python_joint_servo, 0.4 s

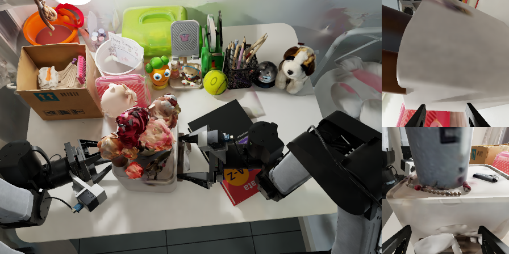R joints 31 120 30 79 -55 -6, 254 6 80, 6 99 -11, 100 -7 -5, 87. L joints 4 107 12 70 69 95, 269 169 78, 38 -91 -14, -33 1 -95, 51. Camera 42 4 728, 40 -3 -91, -4 -100 1
right.servo_j([0.547, 2.098, 0.522, 1.380, -0.956, -0.113])
right.gripper.move(0.087)
left.servo_j([0.064, 1.863, 0.218, 1.230, 1.213, 1.655])
left.gripper.move(0.051)

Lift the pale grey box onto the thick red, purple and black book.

right.servo_j([0.512, 2.079, 0.541, 1.334, -0.987, -0.124])
right.gripper.move(0.088)
left.servo_j([0.078, 1.854, 0.194, 1.266, 1.195, 1.659])
left.gripper.move(0.050)
